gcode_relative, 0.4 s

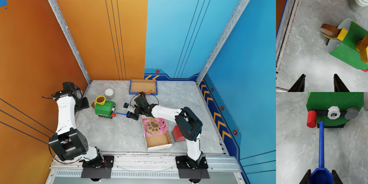R 303 123 93, 13 74 -66, 98 -19 -2, 32. L 293 414 213, 32 3 -95, 33 -94 8, 45. Camera -123 40 882, 64 1 -77, 1 -100 0

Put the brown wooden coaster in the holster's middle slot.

T1 G91 G1 X-39.7 Y51.4 Z-12.8 A2.7 B-2.3 C5.9 S0.0
T2 G91 G1 X79.0 Y18.4 Z-33.9 A-6.0 B8.4 C33.3 S44.7
